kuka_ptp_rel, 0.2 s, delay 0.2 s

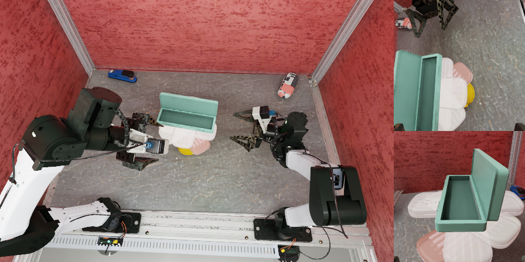R joints 4 83 32 52 -76 2, 292 -117 225, 16 99 -2, 99 -16 -3, 93. L joints -41 63 99 -81 17 60, 139 112 374, 30 -67 -68, -87 11 -48, 84. Camera -139 2 916, 51 1 -86, 4 -100 1

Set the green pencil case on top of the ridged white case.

R: PTP_REL {A1 -0.02, A2 -0.10, A3 -0.06, A4 -0.10, A5 -0.02, A6 0.00}
R: GRIP(94.6)
L: GRIP(84.8)
